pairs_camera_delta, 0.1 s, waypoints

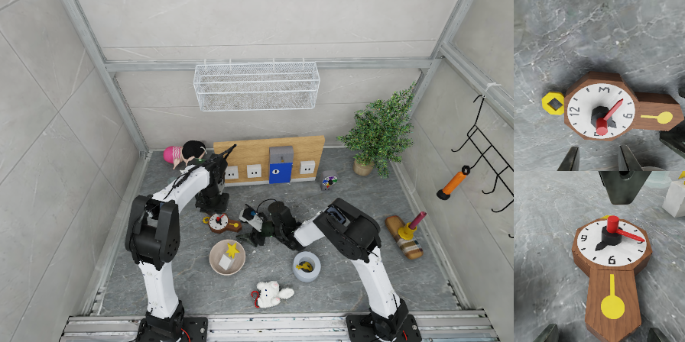R -56 215 956, -89 11 44, 22 -74 63, 62. L -146 151 924, 2 64 77, 99 11 -12, 32. Camera 879, -1 -65 -76

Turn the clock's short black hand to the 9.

R: position x=-16 y=-10 z=+4 rotation rx=+0.5 ry=-0.1 rz=+2.0 grip=-1 | L: position x=+0 y=+2 z=+2 rotation rx=-0.3 ry=+0.0 rz=+0.4 grip=-1
